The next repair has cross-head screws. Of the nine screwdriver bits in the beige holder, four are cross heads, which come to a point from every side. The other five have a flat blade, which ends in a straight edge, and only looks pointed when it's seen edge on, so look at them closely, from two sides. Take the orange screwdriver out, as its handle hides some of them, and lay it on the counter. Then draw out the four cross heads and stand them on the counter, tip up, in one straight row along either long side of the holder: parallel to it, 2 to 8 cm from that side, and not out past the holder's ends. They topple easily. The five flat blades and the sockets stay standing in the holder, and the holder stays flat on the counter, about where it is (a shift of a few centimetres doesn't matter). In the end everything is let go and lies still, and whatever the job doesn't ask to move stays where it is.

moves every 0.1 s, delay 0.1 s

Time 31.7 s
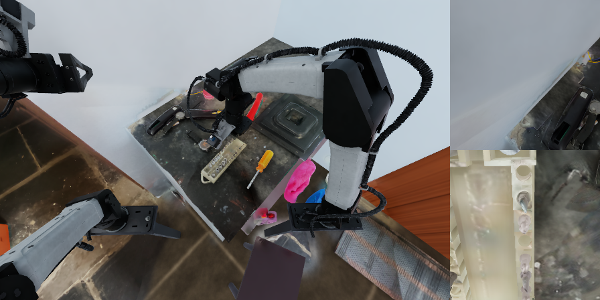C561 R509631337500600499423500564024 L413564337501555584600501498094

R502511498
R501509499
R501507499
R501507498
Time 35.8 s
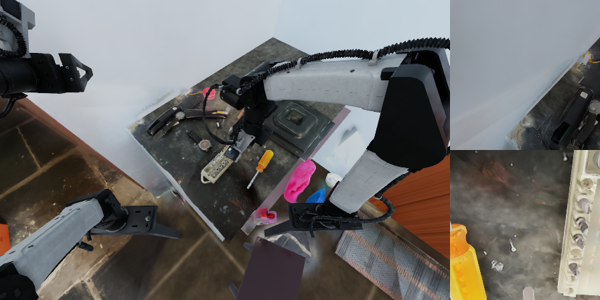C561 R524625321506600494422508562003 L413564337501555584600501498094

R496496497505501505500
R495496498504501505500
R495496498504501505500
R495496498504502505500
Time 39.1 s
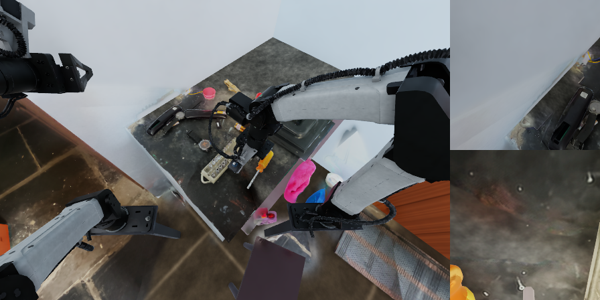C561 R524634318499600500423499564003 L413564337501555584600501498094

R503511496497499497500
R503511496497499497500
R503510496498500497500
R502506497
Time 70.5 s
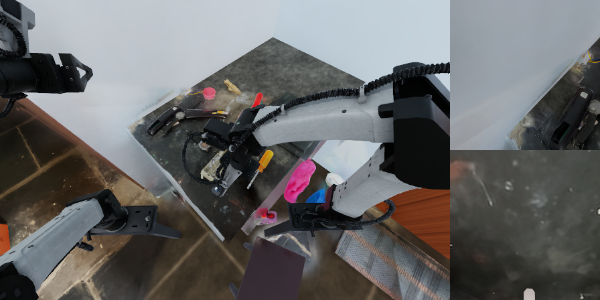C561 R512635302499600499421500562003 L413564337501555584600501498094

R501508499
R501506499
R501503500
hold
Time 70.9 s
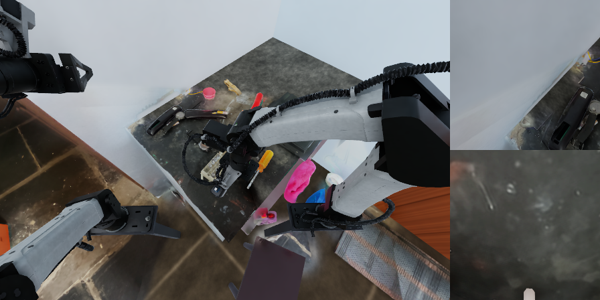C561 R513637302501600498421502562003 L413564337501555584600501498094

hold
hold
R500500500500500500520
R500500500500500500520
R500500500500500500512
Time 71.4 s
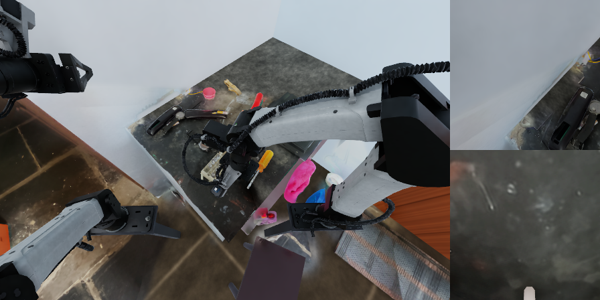C561 R513637302501600498421502562022 L413564337501555584600501498094

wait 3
R500488500
R500477500
R501458508
R502442515
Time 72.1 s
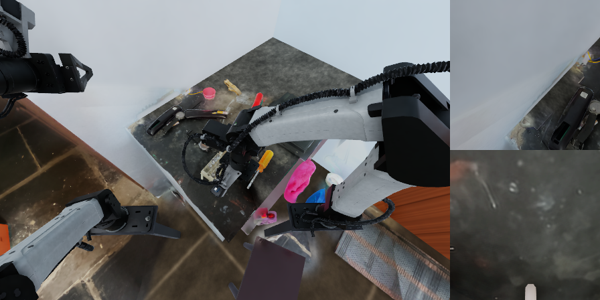C561 R512635302502600498421503562022 L413564337501555584600501498094

R506437528
R515441537
R519454533499498498500
R519464524498496497500
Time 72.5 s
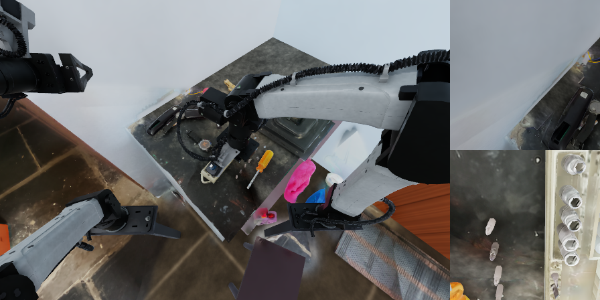C561 R511618315498600500424498565022 L413564337501555584600501498094

R515479509498495496500
R512489500497495496500
R510495497497496496500
R507496498498497497500
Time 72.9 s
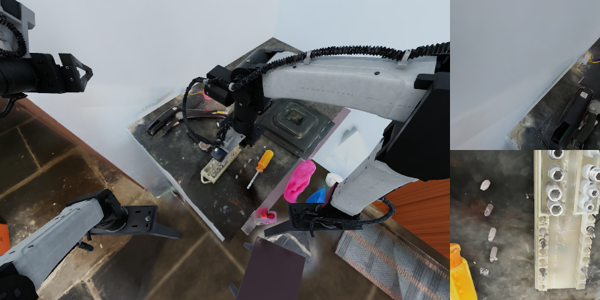C561 R513614317499600499422500563022 L413564337501555584600501498094

R505495499499498498500
R505495500
R504495500
R503496501
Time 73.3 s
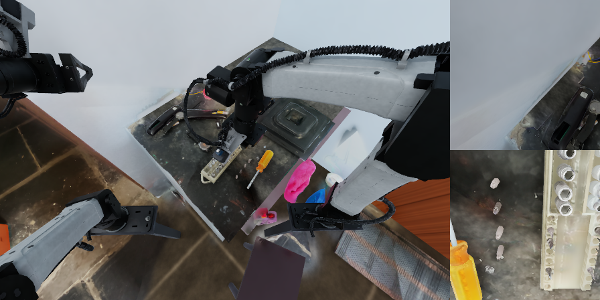C561 R514614316501600498421502561022 L413564337501555584600501498094

R502498501
hold
hold
hold
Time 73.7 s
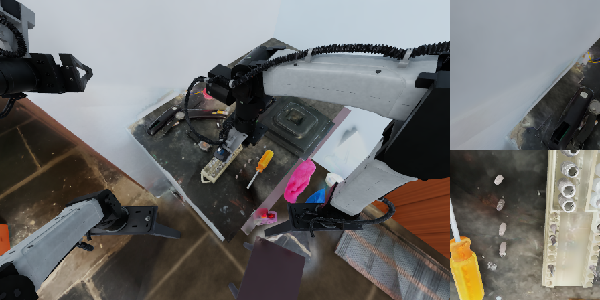C561 R515613317501600498421502561022 L413564337501555584600501498094

hold
hold
hold
hold
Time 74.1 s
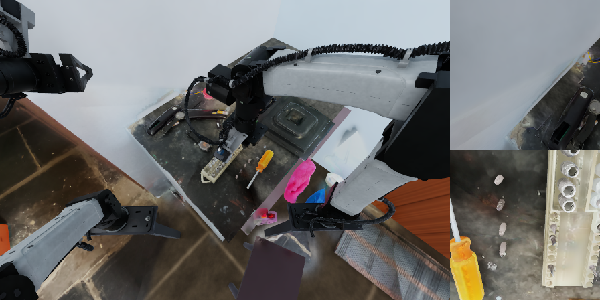C561 R515613317501600498421502561022 L413564337501555584600501498094

hold
hold
hold
hold
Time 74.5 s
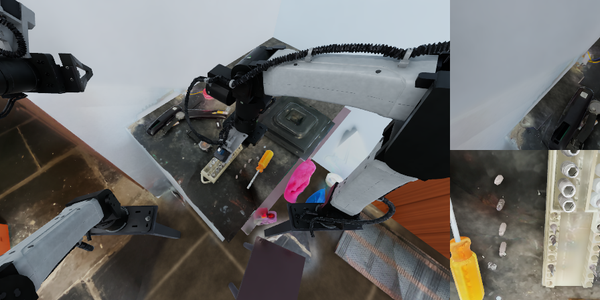C561 R515613317501600498421502561022 L413564337501555584600501498094

hold
hold
hold
hold
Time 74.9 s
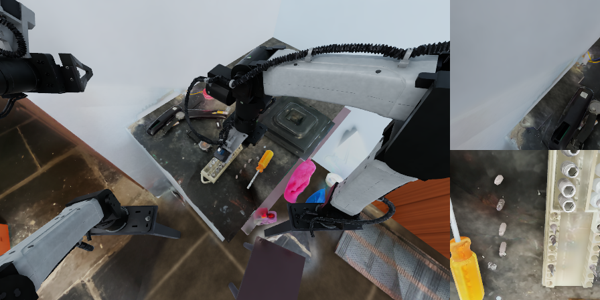C561 R515613317501600498421502561022 L413564337501555584600501498094

done
